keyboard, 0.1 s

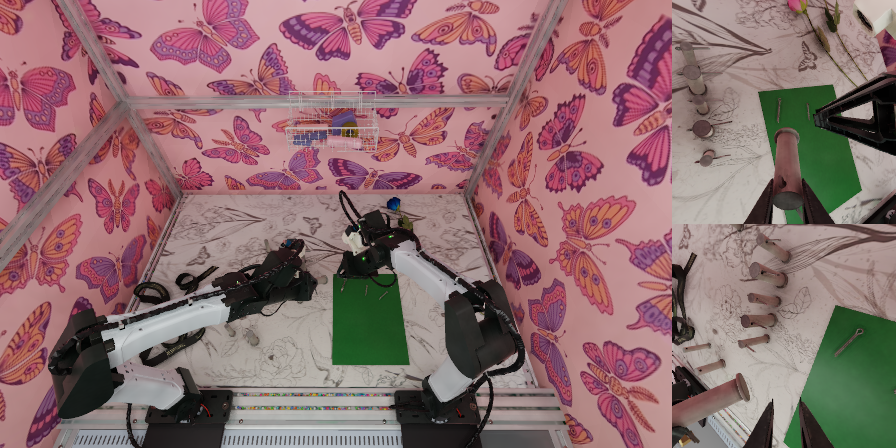R 13 746 428, -58 80 13, 80 54 26, 18. L -68 714 384, 50 71 50, 87 -44 -24, 19. Camera 882, 0 78 63, 100 1 0

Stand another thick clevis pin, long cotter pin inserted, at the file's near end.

R> d7 f8 w3 k2 e2 l3 L> a2 s2 k3 q3 x19
